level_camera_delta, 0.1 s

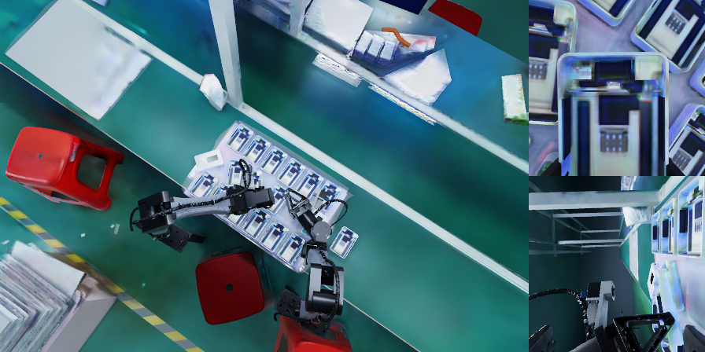R 91 1187 207, -58 2 81, 0 100 -3, 92. L -38 1255 230, 14 90 41, 99 -16 -1, 67. Camera 1317, 0 97 22, 100 0 0

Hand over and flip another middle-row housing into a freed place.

R500500500500500500501 L517483497494509473494
